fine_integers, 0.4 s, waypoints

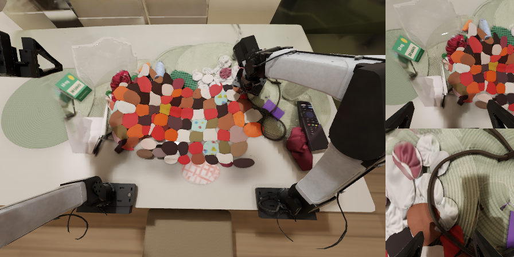R 434 -211 45, 39 -25 -89, -48 -88 3, 63. L 277 354 318, 50 0 -87, -2 -100 -1, 94. Camera 56 4 557, 34 2 -94, 3 -100 -1
43383,-21119,4496,28278,-7141,6716,6291,27707,35408,31781,-30284,344,-8022,9449

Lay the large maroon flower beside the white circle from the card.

52374,-11915,5603,26073,-9898,8956,6280,27693,35402,31786,-30288,342,-8020,9460
